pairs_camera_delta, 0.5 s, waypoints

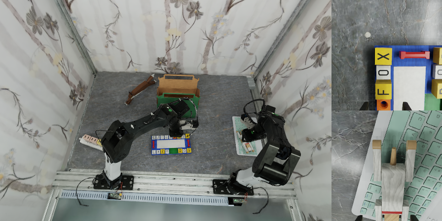R 446 155 953, -3 48 88, 97 -20 15, 45. L 75 122 947, 33 49 81, 2 85 -53, 33. Camera 974, 0 -50 -86

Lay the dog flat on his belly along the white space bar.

R: position x=+4 y=+4 z=+27 rotation rx=+1.5 ry=+1.0 rz=-0.1 grip=-1 | L: position x=+0 y=-1 z=+0 rotation rx=+0.1 ry=+0.1 rz=+0.1 grip=-1
